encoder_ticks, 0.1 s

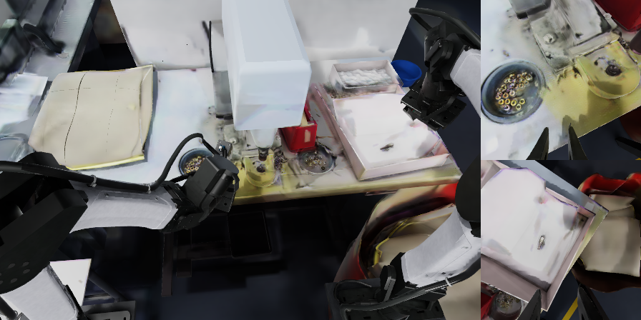R joints -16 94 84 -62 17 37, 339 -452 189, 22 -35 -91, -82 -57 2, 34. L joints -54 101 46 7 -23 -19, 299 15 57, 69 -27 -67, -41 -91 -5, 18. Camera -112 12 716, 58 -6 -81, -9 -100 1
1868,3113,3007,1342,2236,2470,34,1433,3195,2573,2127,1789,1829,18

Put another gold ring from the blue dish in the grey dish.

1868,3113,3007,1342,2236,2470,34,1556,3182,2628,1983,1984,2046,16
